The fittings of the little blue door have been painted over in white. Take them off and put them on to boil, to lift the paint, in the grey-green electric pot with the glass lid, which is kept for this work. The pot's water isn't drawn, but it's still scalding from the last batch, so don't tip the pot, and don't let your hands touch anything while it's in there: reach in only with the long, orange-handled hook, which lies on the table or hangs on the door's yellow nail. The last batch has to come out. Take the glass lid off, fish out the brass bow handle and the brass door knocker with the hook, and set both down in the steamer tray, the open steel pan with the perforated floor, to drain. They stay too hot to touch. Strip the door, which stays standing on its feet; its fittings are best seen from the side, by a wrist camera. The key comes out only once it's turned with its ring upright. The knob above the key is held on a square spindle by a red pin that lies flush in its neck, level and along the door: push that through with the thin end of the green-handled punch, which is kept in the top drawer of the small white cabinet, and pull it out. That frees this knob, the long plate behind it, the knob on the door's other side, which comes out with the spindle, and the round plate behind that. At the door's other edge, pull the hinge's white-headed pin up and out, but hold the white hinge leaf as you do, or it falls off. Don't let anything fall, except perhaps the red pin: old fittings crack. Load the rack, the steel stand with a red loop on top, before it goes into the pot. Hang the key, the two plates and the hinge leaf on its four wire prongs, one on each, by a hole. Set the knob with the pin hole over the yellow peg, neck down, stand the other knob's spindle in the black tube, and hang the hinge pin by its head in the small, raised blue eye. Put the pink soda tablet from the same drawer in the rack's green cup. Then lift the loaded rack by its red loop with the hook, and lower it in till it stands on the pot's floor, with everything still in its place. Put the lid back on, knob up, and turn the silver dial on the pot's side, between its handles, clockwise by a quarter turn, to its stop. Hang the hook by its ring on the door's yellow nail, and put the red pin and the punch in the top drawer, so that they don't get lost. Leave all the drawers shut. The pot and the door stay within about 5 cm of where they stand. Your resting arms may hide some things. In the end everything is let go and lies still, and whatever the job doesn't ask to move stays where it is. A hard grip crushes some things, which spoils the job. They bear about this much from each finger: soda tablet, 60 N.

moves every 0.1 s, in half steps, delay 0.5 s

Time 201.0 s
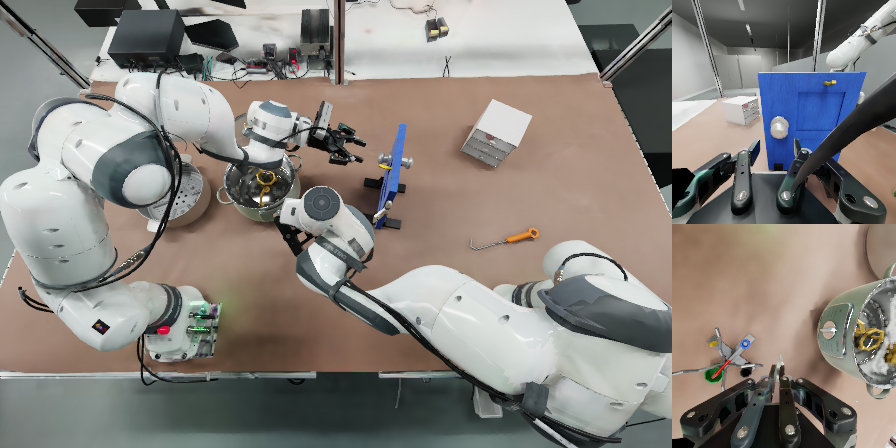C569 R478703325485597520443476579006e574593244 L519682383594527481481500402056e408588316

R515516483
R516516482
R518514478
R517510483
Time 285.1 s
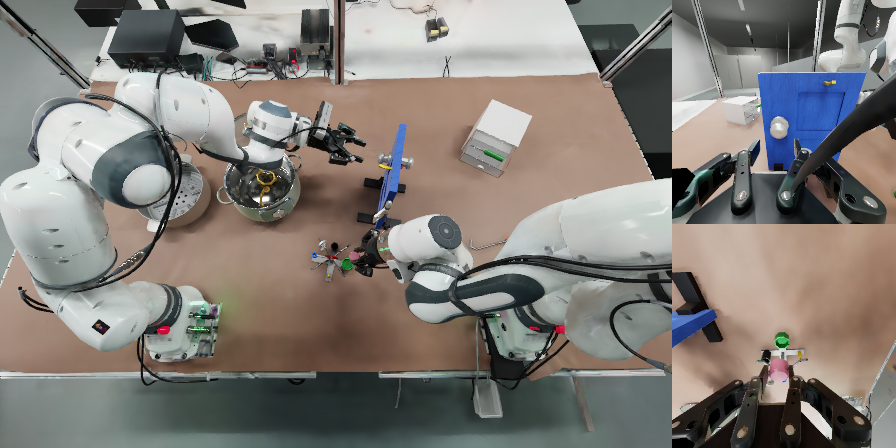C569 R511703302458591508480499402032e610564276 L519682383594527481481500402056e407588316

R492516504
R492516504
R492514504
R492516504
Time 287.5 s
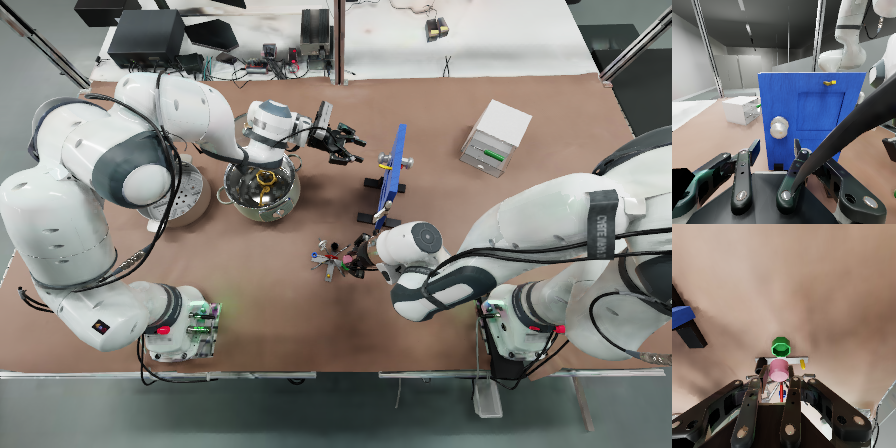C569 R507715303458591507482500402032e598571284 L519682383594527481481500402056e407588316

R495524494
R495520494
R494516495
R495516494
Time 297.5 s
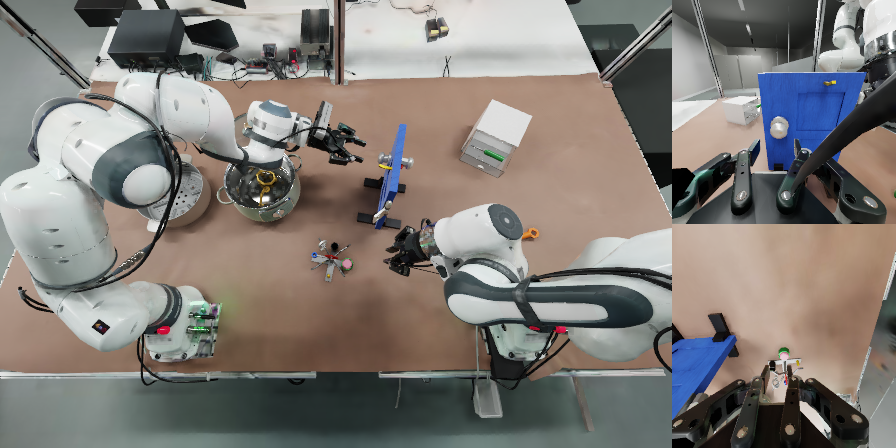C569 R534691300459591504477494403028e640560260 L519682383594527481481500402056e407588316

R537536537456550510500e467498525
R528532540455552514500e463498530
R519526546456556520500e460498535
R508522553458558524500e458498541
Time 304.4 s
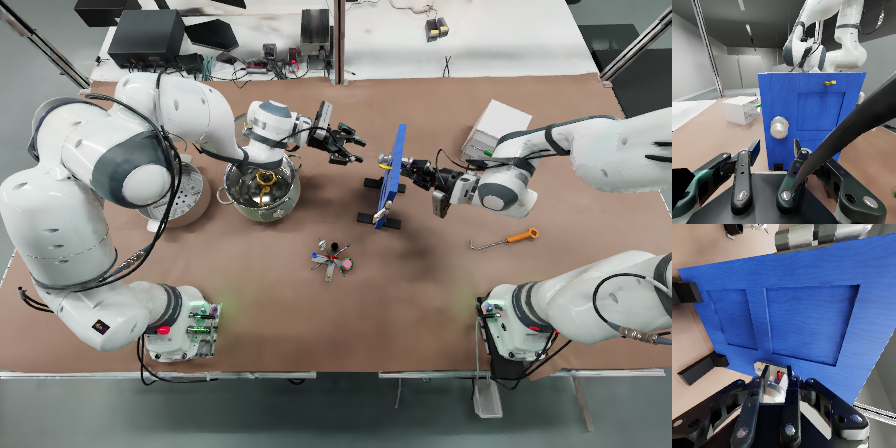C569 R548686371420533551466406507028e626562286 L519682383594527481481500402056e407588316

R494500495
R495500496
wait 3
R500500500500500500473
R500500500500500500473
R500500500500500500475
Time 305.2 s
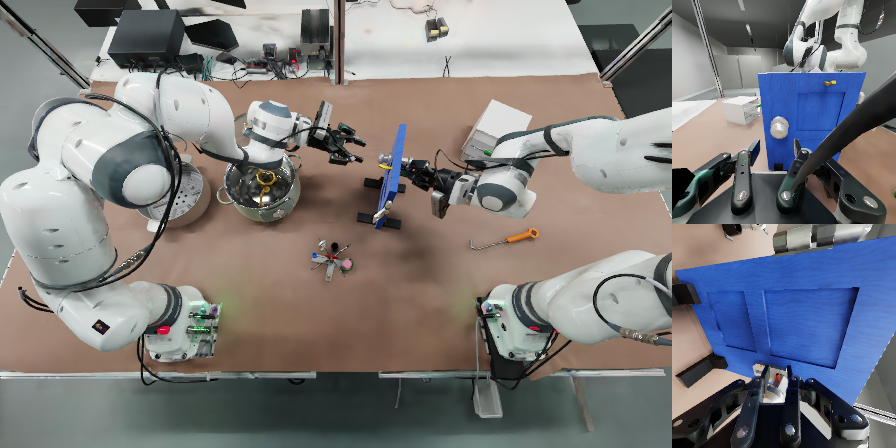C569 R547686371420532551466406507028e625562286 L519682383594527481481500402056e407588316

R500500500500500500491
R500500500500500500495
R500500500500500500495
R500500500500500500495
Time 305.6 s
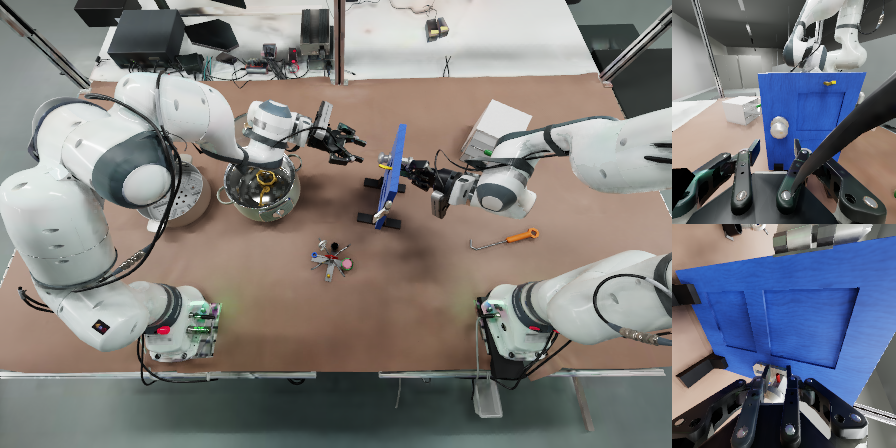C569 R547686371420532551466406507017e625562286 L519682383594527481481500402056e407588316

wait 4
R497498493
R496498485
R494498478
R496498472
R494498464
R493498458
R494496451
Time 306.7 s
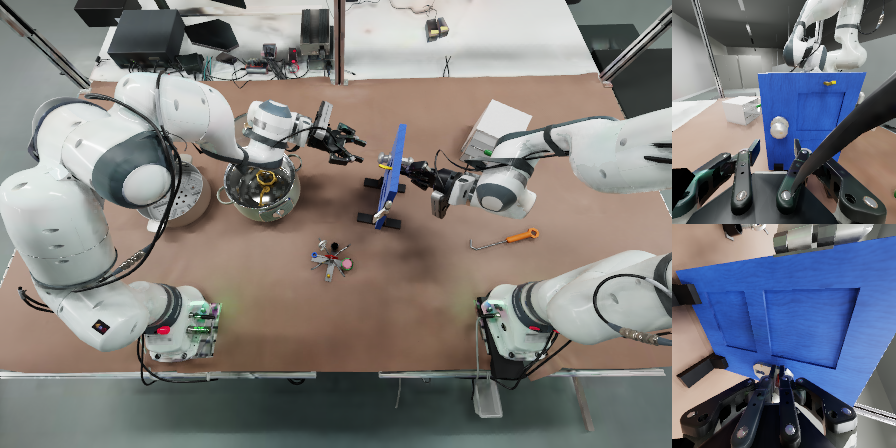C569 R547686371420533551466406507006e625562286 L519682383594527481481500402056e407588316

R491496444
R493496445499494502495
R493496448499494502495
R502486452499494502495
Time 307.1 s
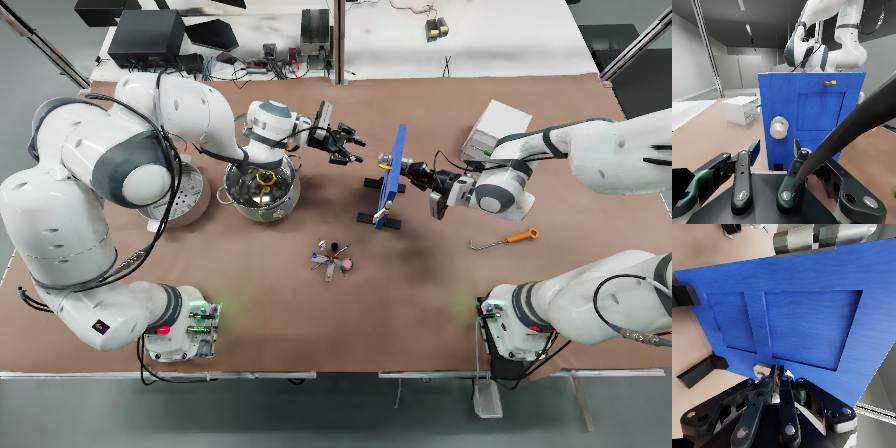C569 R546687370421533552466406507005e625562286 L519682383594527481481500402056e407588316

R512478452499494502495
R525464452499494502495
R540448458
R547438462
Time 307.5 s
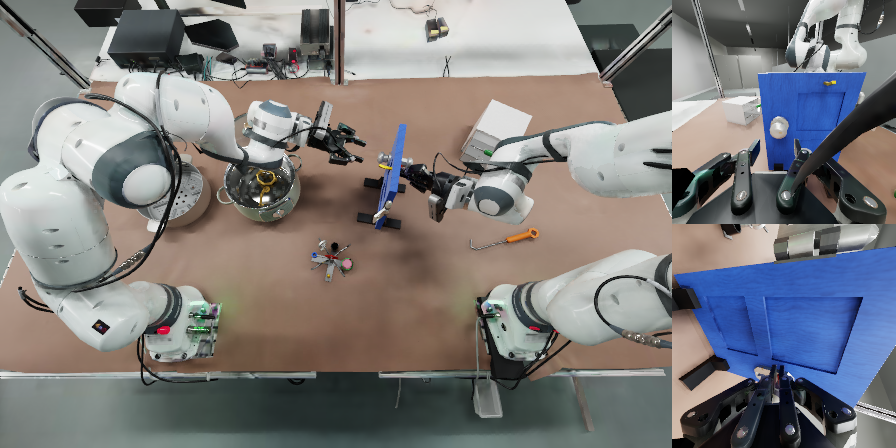C569 R546687369422533553466406507005e625562285 L519682383594527481481500402056e407588316

R549434466501496506495
R544444473501498506495
R535458479501498506495
R526472482
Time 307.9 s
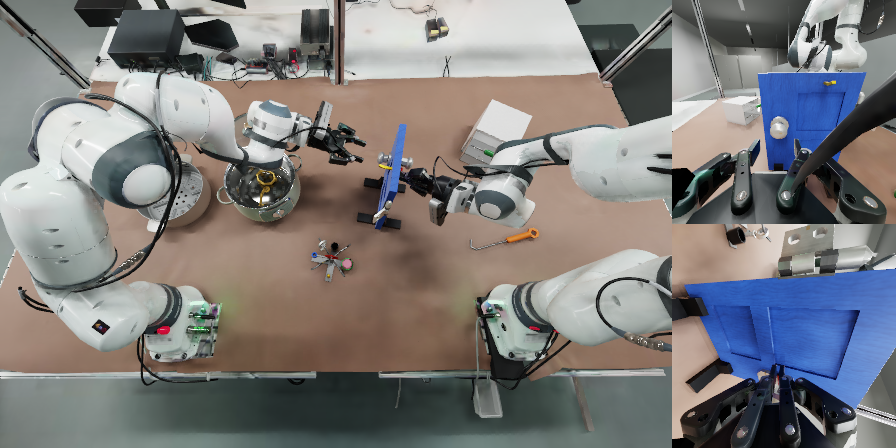C569 R546687365421534552465407507005e626561282 L519682383594527481481500402056e407588316

R522480484
R519482487
R519482487
R518482488
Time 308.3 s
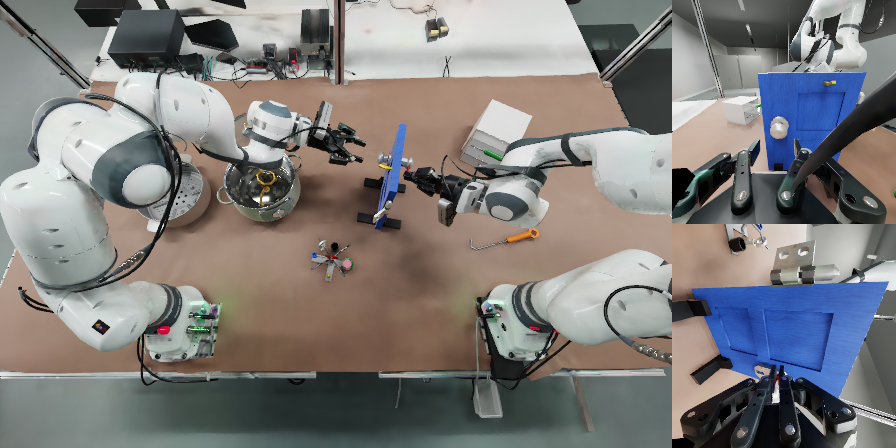C569 R550682363421534551464407506005e631560275 L519682383594527481481500402056e407588316

R518482488
R518482488
R518482488
R518482488
R517480490
R511480491
R506484492
R502490494
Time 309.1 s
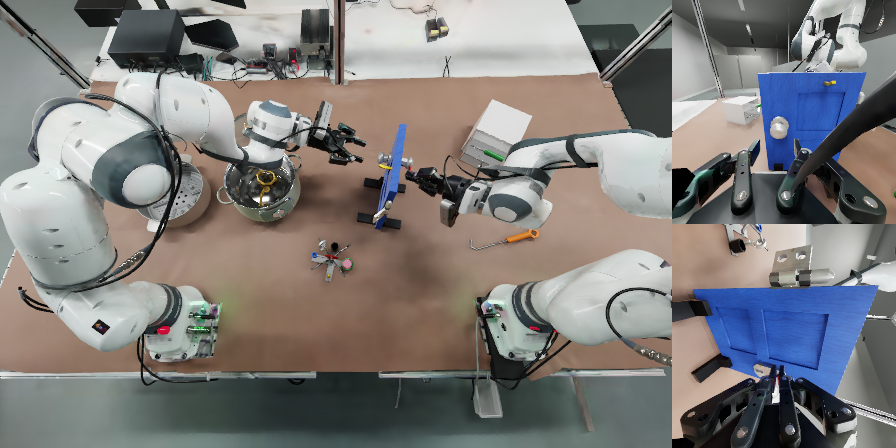C569 R551681362421534551464407506005e632560273 L519682383594527481481500402056e407588316

R501496496
hold
hold
hold
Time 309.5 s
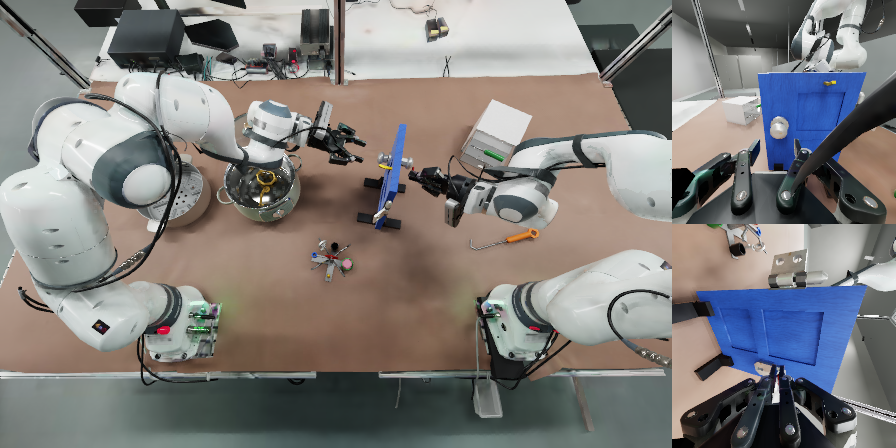C569 R553679361420533551466406507005e634559271 L519682383594527481481500402056e407588316

hold
R502496504502498497495
R506496505505496494495
R515492511511490485495
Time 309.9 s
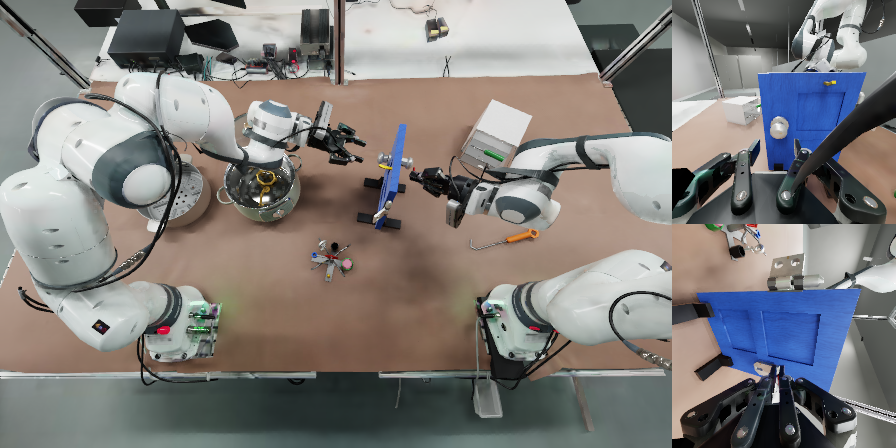C569 R553679361420533551466406507005e635559270 L519682383594527481481500402056e407588316

R524492515516486477495
R534488522522482469495
R537486527527480463495
R539484531529478460495
R539484531530478458495
R538484533532478459495
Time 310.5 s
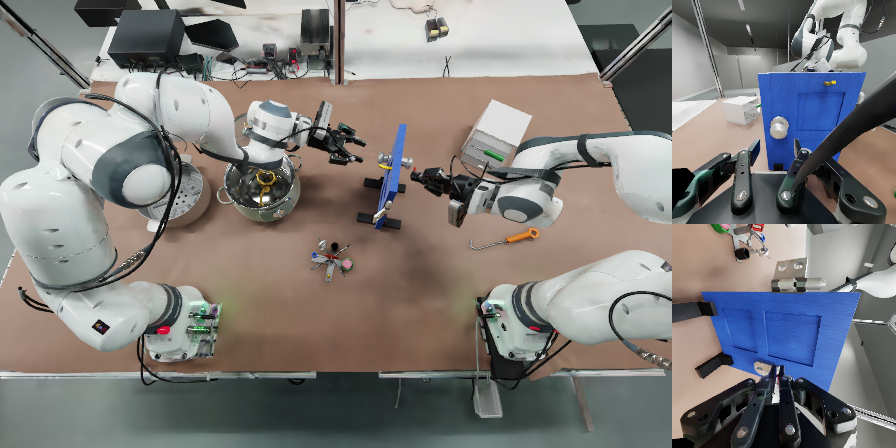C569 R554679360419534548463407503005e635559269 L519682383594527481481500402056e407588316

R537486531532476459495
R538488530532476459495
R537488531532474459495
R537490531531474461495
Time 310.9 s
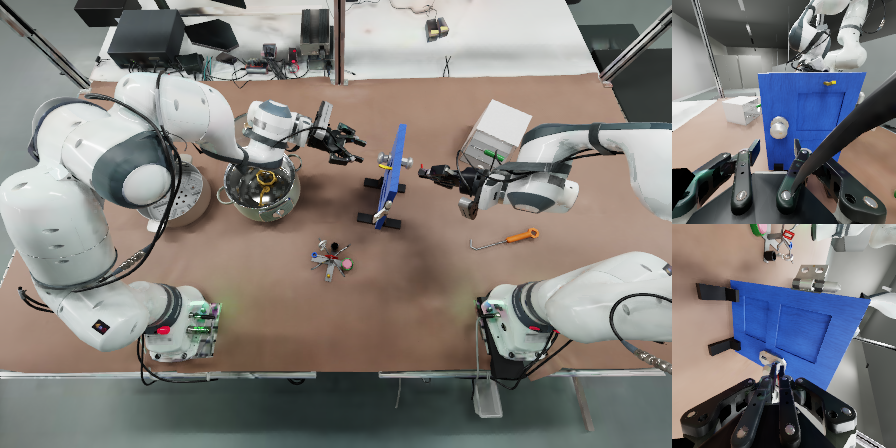C569 R560677362420543543448415488005e637560265 L519682383594527481481500402056e407588316

R537490531531472461495
R537492531530470462495
R537492531530470462495
R537492534529468464495
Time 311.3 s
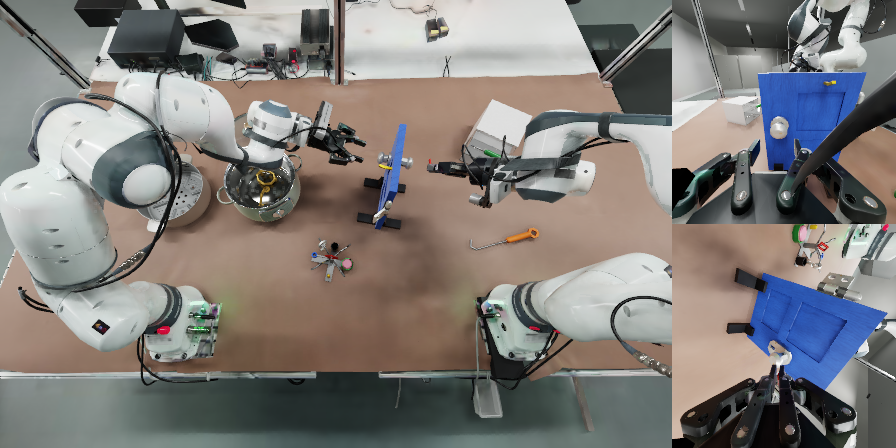C569 R567676365425553540435430469005e639560261 L519682383594527481481500402056e407588316

R535494533527466466495
R535496533526466467495
R537498534526464467495
R535498533525462466495
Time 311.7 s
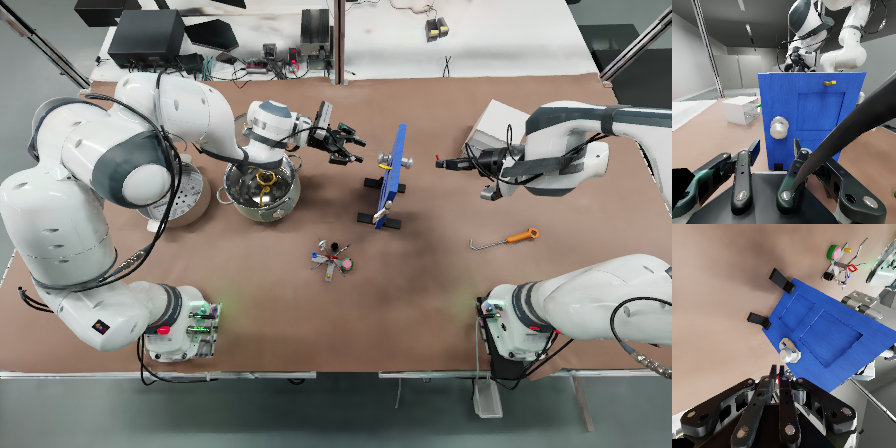C569 R574675368431562536429449451005e640560259 L519682383594527481481500402056e407588316

R535500533523462468495
R533502533522460469495
R531504532521458471495
R530508534518456471495
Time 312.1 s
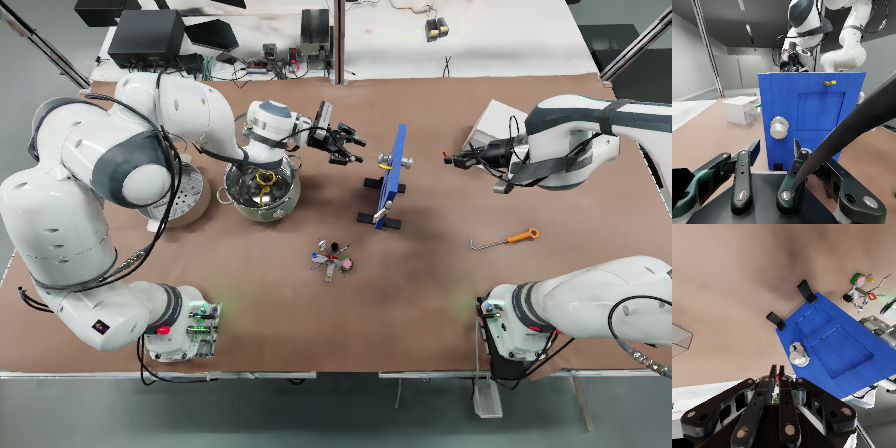C569 R580674371437570533432469434005e640560258 L519682383594527481481500402056e407588316

R528510533516456472495
R529514536513456472495
R527518537513454472495
R526524539510452473495
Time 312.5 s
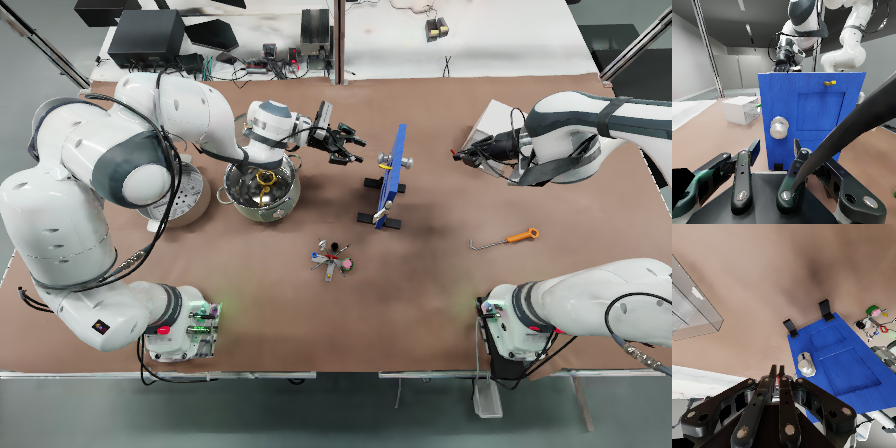C569 R588674374444577530441489420005e639560258 L519682383594527481481500402056e407588316

R527528542509452474495
R526532543506450475495
R527534544506450475495
R527534544503448475495
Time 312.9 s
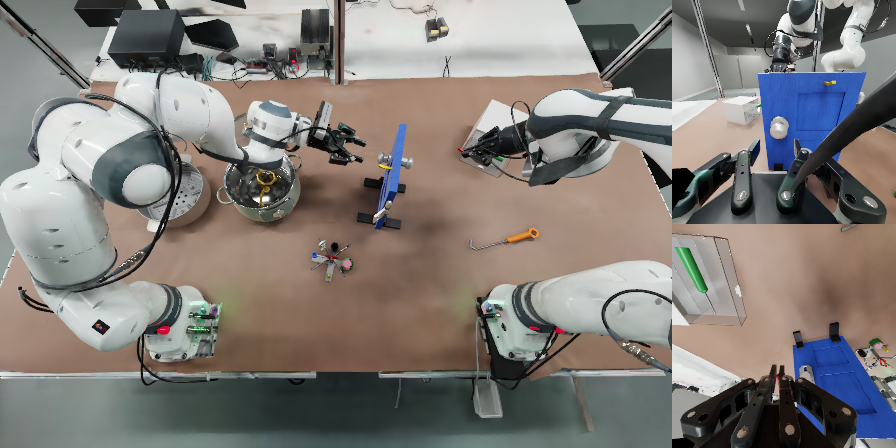C569 R594674376452583527458505409005e638560258 L519682383594527481481500402056e407588316

R526534543503448475495
R526536543502448477495
R526536543502446477495
R527538542501446478495
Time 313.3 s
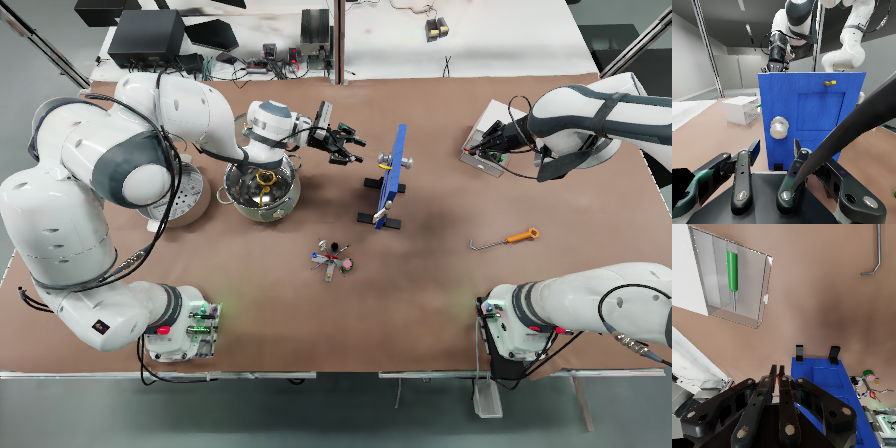C569 R600675379459588523480516403005e637560261 L519682383594527481481500402056e407588316

R527540542498444479495
R527540542498444479495
R526542543495444479495
R526542543495444479495
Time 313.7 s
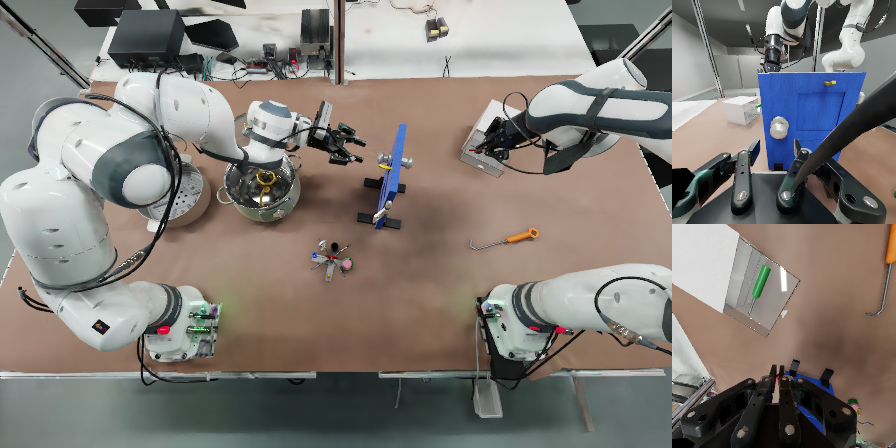C569 R607677382467593517506520402005e636559266 L519682383594527481481500402056e407588316

R524544542494444481495
R524544542494444481495
R524544542494444481495
R524544542494444481495
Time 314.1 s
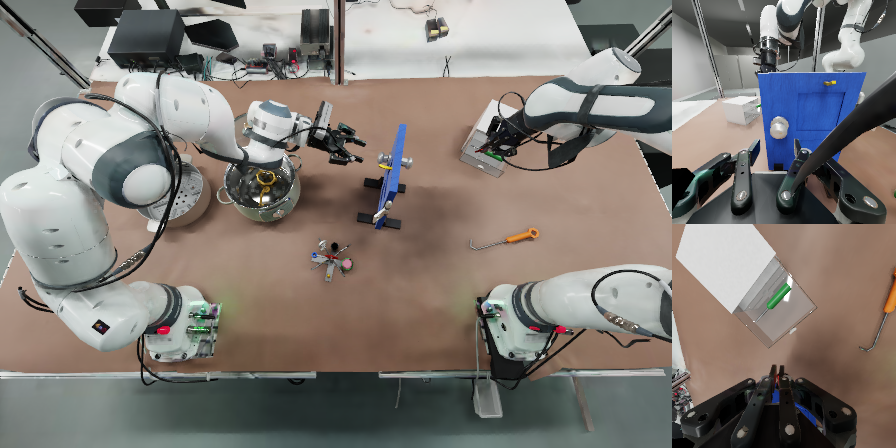C569 R613680384476596512532520407005e636559272 L519682383594527481481500402056e407588316

R525546540492442480495
R522544538493446483495
R517542537492450484495
R511538533492460487495
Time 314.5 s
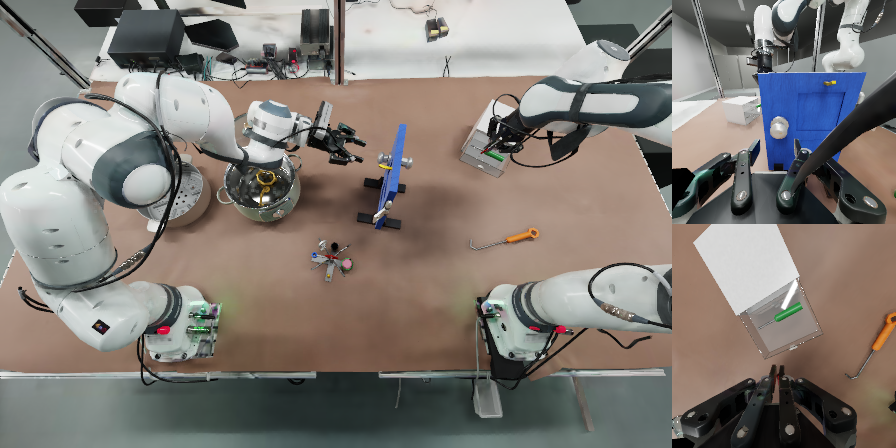C569 R619684387485599506557514419005e635560279 L519682383594527481481500402056e407588316

R505534531493466490495
R498530526494476495495
R494526523494484498495
R490524520494488501495
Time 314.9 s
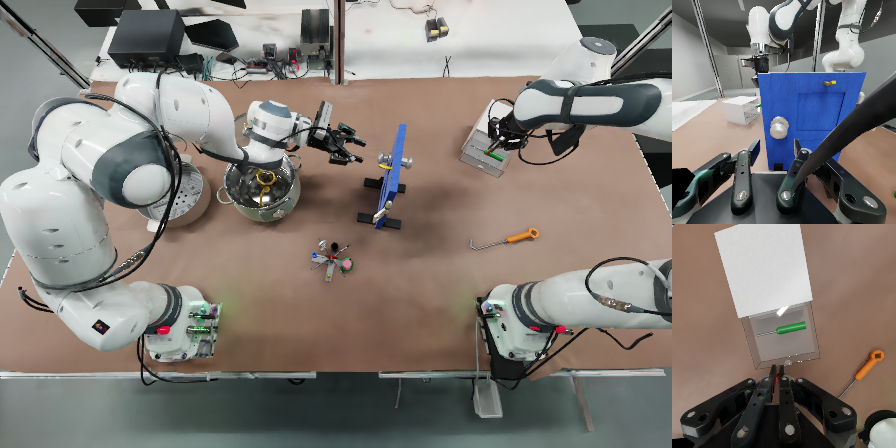C569 R624687390495600503576506435005e634561284 L519682383594527481481500402056e407588316

R490522520494490501495
R489522519494490501495
R489522519494490501495
R489522519494490501495
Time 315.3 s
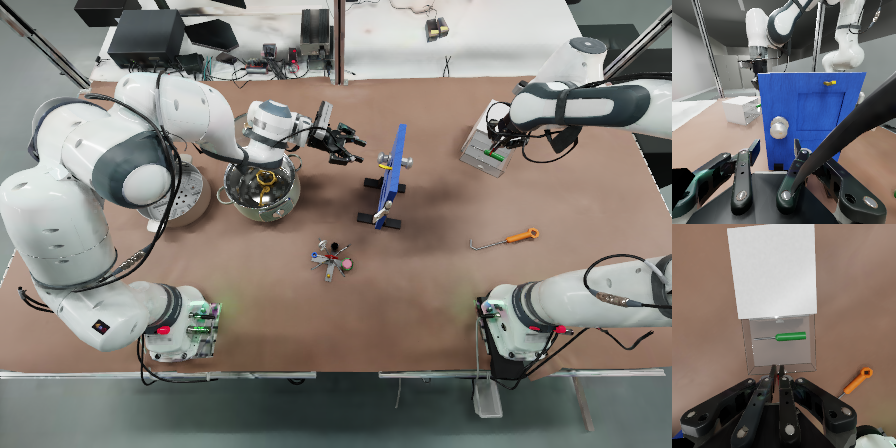C569 R627689391500600502584501445005e634562287 L519682383594527481481500402056e407588316

R489522519494490501495
R489522519494490501495
R489522519494490501495
R488522516494494501495
R489522512494496501495
R488518506
R489510502
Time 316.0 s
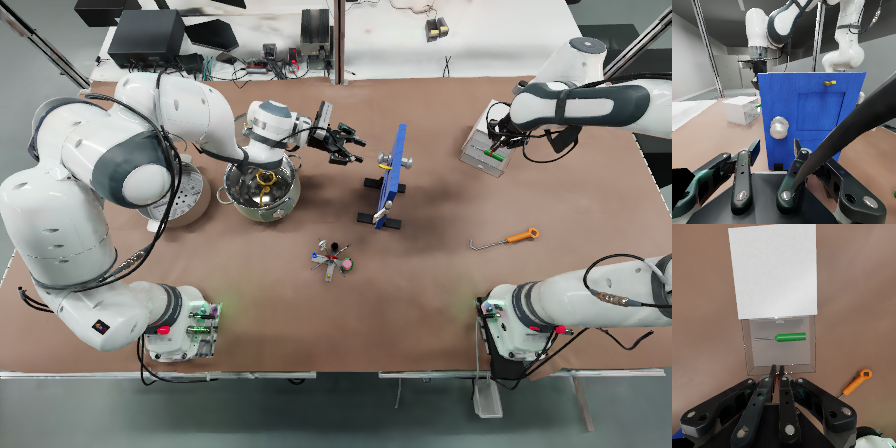C569 R627689392500600502584501446005e634562288 L519682383594527481481500402056e407588316

R488504499
R488502496
R488502496
R489504495
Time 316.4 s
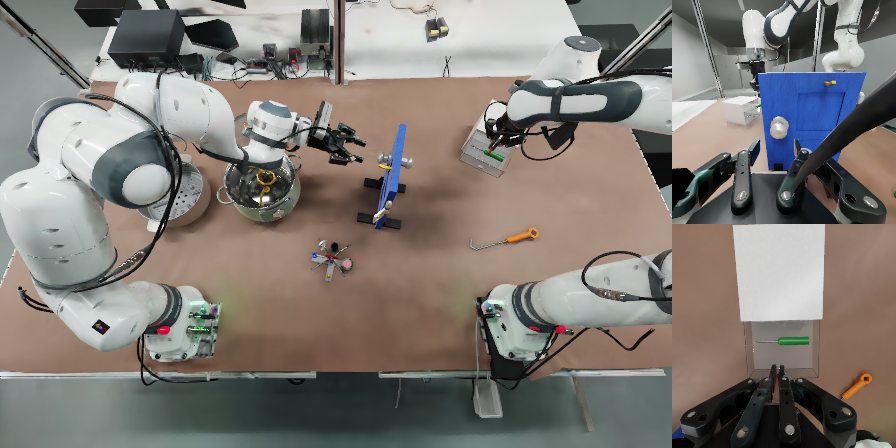C569 R627691394501600501586500449005e634563291 L519682383594527481481500402056e407588316

R489504495
R489504495
R489504495
R489504495
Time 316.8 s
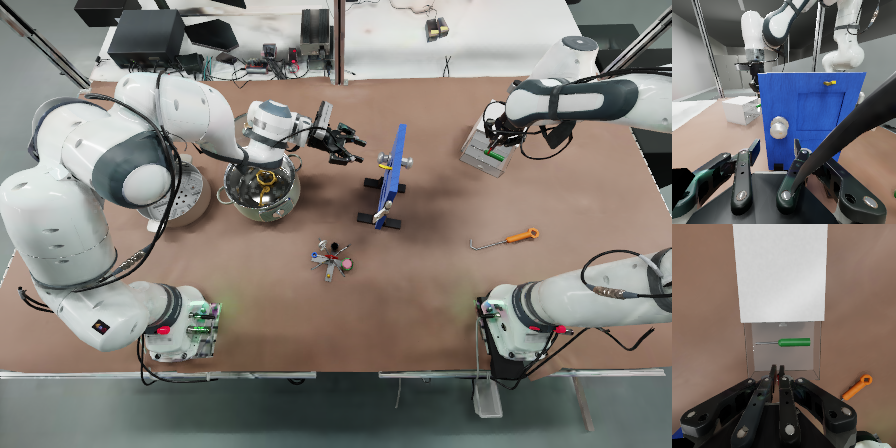C569 R627691395501600500586499449005e634563292 L519682383594527481481500402056e407588316

R489504495
R490502497
R492502497
R494502498
R496502499
R496502499
R496514499
R497526500
R497544500
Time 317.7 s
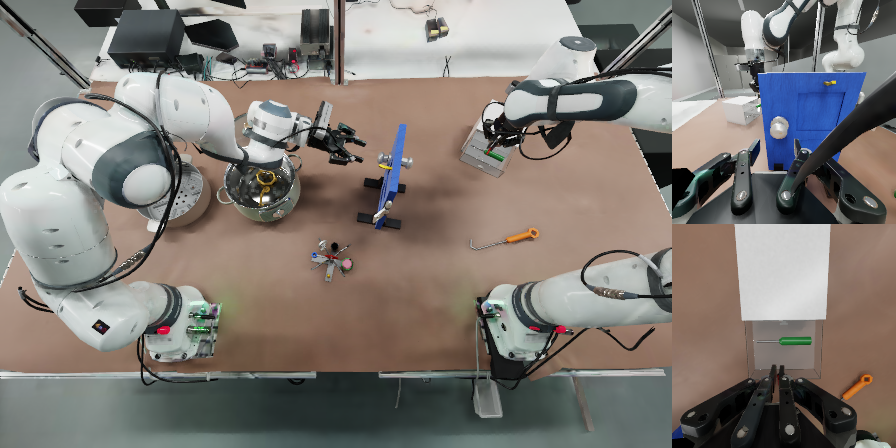C569 R626692394501600500586499450005e633563293 L519682383594527481481500402056e407588316

R496554505
R498546506
R496544505
R496538505
R496534505
R498524503505502504495
R496520502505502504495
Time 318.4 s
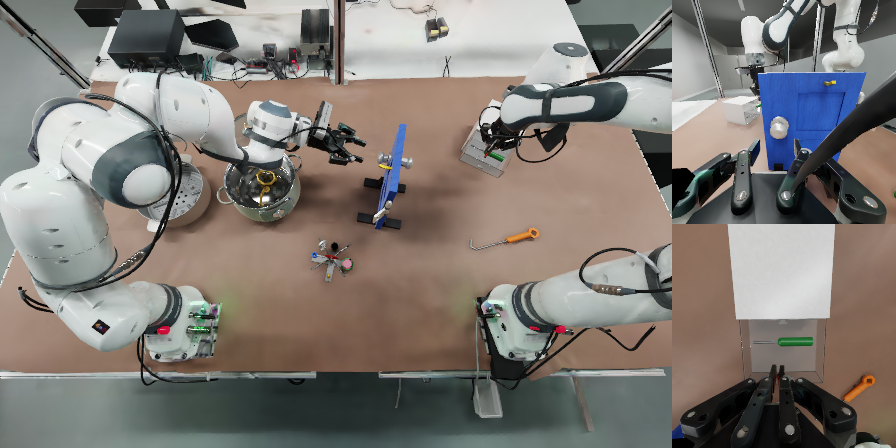C569 R626697394501600498586498450005e633564296 L519682383594527481481500402056e407588316

R496518502505502504495
R497518500505502504495
R497520500
R496522499
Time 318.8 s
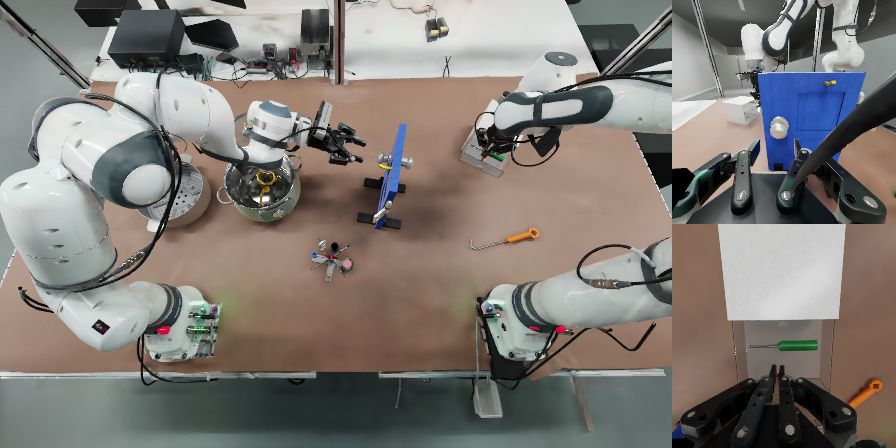C569 R626702394501600498586498450005e632566300 L519682383594527481481500402056e407588316

R497520500
R497516500
R496510499
R496506499
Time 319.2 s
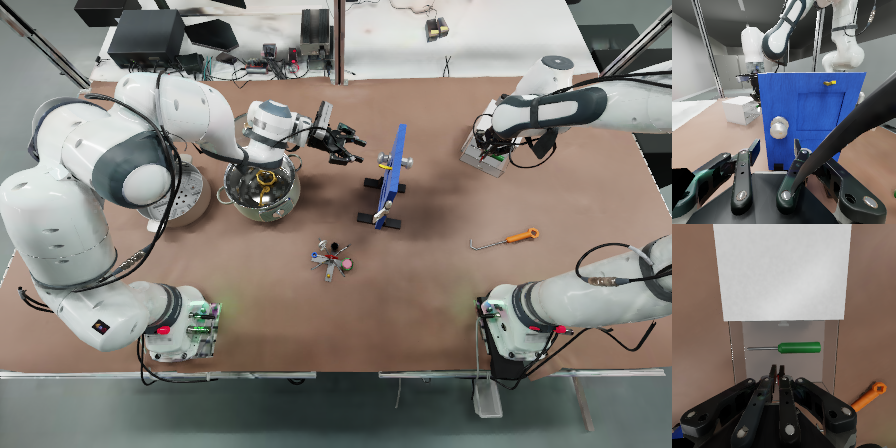C569 R626705395501600498586498450005e632566302 L519682383594527481481500402056e407588316

R496502499
hold
hold
hold
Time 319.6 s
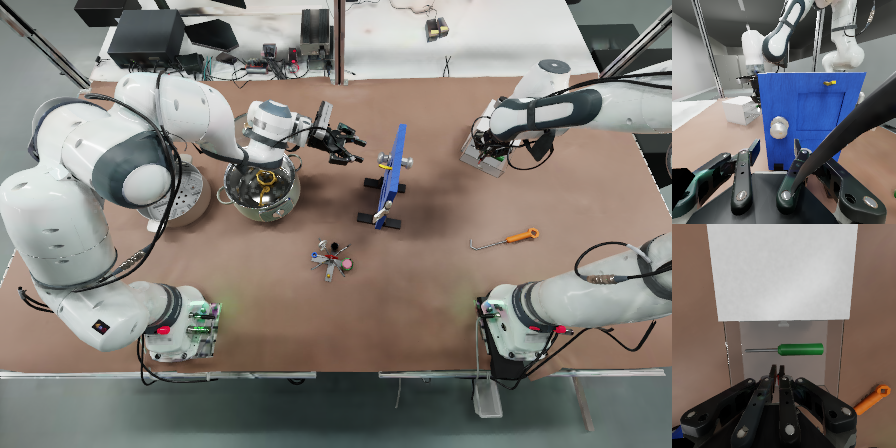C569 R626707395501600498586498450005e632567303 L519682383594527481481500402056e407588316

hold
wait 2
R500498497
R500496497
R501496498
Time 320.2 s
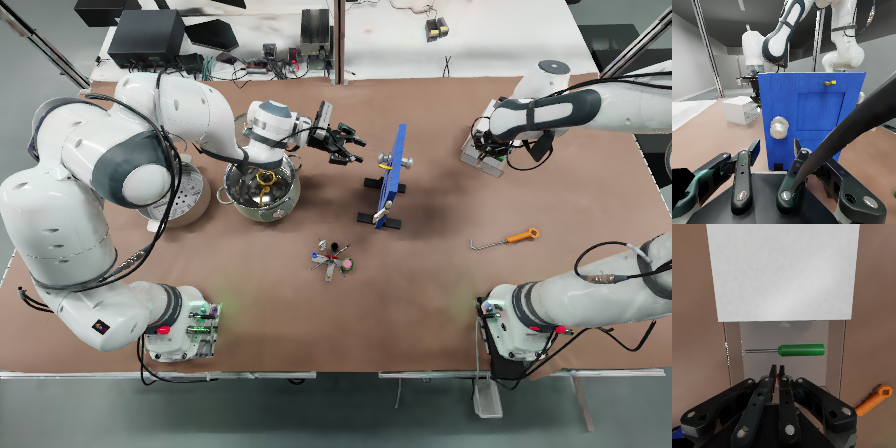C569 R626707395501600498586499449005e632567303 L519682383594527481481500402056e407588316

R500496497
R500496497
R500496497
R500496497
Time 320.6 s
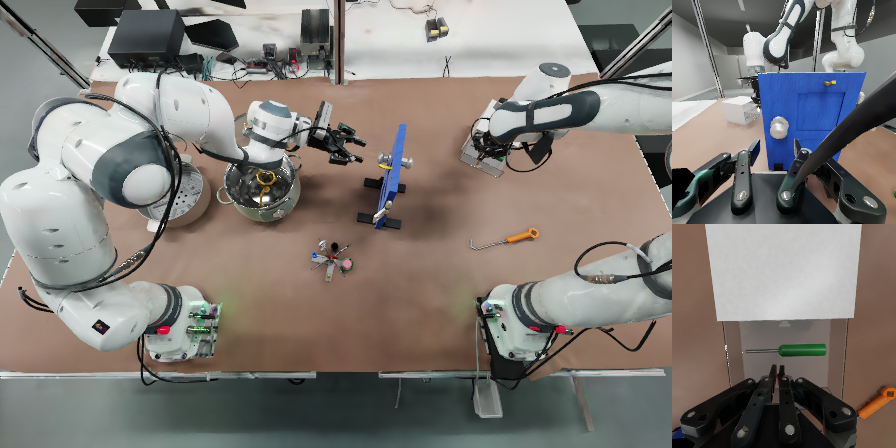C569 R626708395500600499586500449005e632567303 L519682383594527481481500402056e407588316

R500496497
R500496497
R500496497
R500496497
R501496498
R502496497
R502496497
R501496498
R501496498500500500514
R501496498500500500510
R501496498500500500510
R501494498
R501494498
R501496498
R501496498
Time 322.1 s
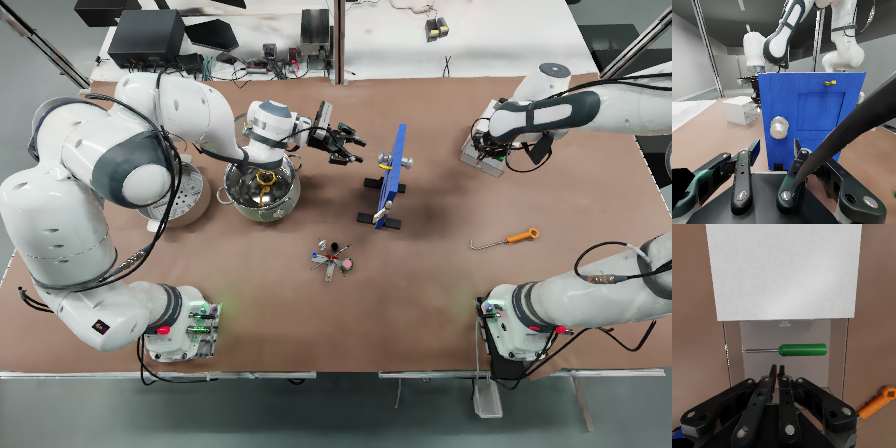C569 R626708395500600500586500449011e632567303 L519682383594527481481500402056e407588316

hold
hold
hold
hold
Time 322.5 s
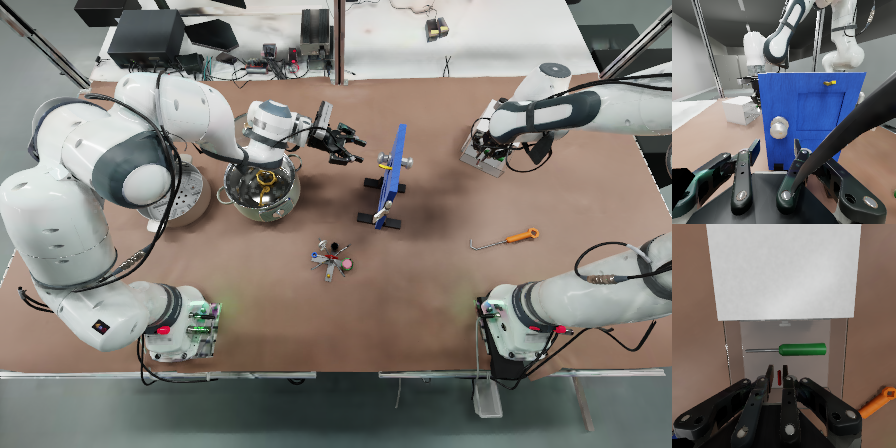C569 R626708395500600500586500449015e632567303 L519682383594527481481500402056e407588316

R501482498
R501466498
R501442496
R500420490
R492426467
R483440448
R476468424498500499494
R471488407497502498494
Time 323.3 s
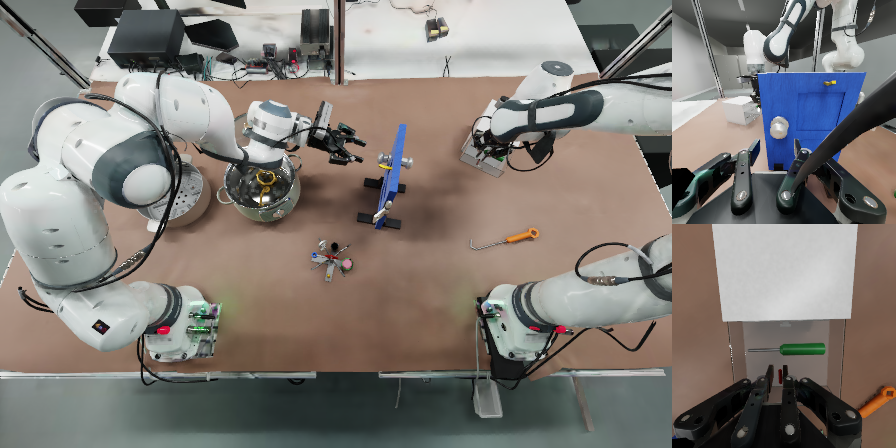C569 R626706395500600501586501449015e632566301 L519682383594527481481500402056e407588316

R479498423498504496494
R483514438
R487526453
R493548473
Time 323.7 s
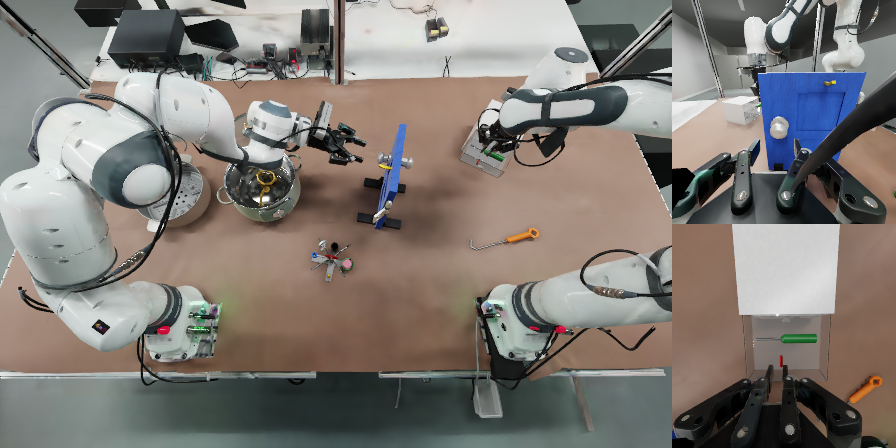C569 R624696392499600501587501450015e633563292 L519682383594527481481500402056e407588316

R499566487
R511558515
R521552540
R530538564
